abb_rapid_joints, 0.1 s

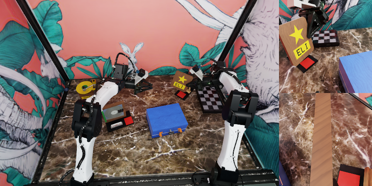R joints -12 132 117 -59 -56 -60, 512 -276 149, 33 77 -54, 86 -48 -17, 8. L joints -20 128 108 -18 67 41, 454 -31 214, -4 -97 -23, -100 6 -7, 19. Camera -86 54 827, 63 -3 -78, -6 -100 -1
T_ROB_R: MoveAbsJ [-11.9,132.2,117.3,-58.9,-56.0,-59.6], vmax, fine, tool0;
T_ROB_R: g_MoveTo 7.9;
T_ROB_L: MoveAbsJ [-20.1,128.4,108.4,-18.3,67.4,40.6], vmax, fine, tool0;
T_ROB_L: g_MoveTo 18.8;

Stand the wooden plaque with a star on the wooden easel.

T_ROB_R: MoveAbsJ [-14.3,135.9,122.6,-59.0,-51.1,-51.5], vmax, fine, tool0;
T_ROB_R: g_MoveTo 0.0;
T_ROB_L: MoveAbsJ [-20.0,128.8,108.4,-18.3,67.3,40.4], vmax, fine, tool0;
T_ROB_L: g_MoveTo 18.5;
